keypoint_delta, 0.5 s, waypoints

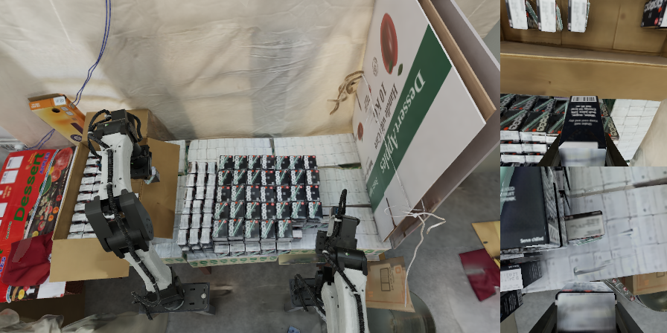R 256 921 245, 7 89 45, 99 -1 -14, 47. L -334 806 428, -2 100 6, -14 -7 99, 32. Camera 967, 0 87 49, 100 0 0

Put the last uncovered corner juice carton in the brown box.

R492415500501493508489494515 L438506522499500493492499504
